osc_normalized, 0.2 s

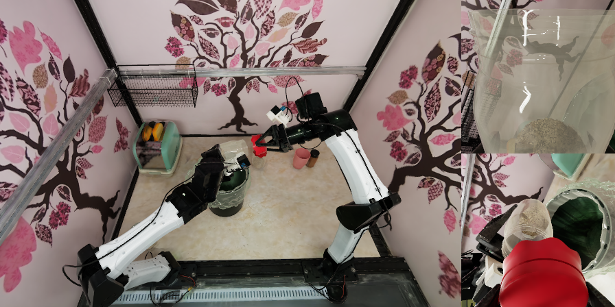R 314 -43 394, 5 88 -48, 41 -46 -79, 66. L 318 96 343, 95 -22 -22, -29 -42 -86, 73. Camera -131 73 881, 65 -1 -76, -2 -100 0

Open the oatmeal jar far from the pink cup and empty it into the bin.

[-0.048, -0.105, -0.148, -0.103, -0.029, 0.012, 0.44, -0.014, 0.155, 0.026, 0.187, -0.004, 0.021, 0.27]
